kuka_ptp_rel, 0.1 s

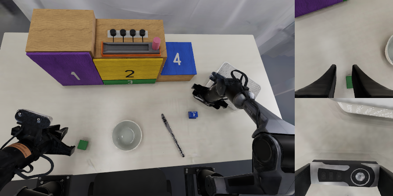R joints -4 107 -60 -3 42 32, 342 -343 43, 9 -6 -99, -59 -81 -1, 80. L joints -19 51 -42 -4 55 5, 207 216 210, 46 -18 -87, -37 -93 0, 19. Camera 150 -6 707, 29 -10 -95, -5 -99 9

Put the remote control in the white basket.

R: PTP_REL {A1 -0.98, A2 -1.03, A3 -1.31, A4 0.26, A5 2.51, A6 -0.05}
R: GRIP(38.7)
L: GRIP(19.3)
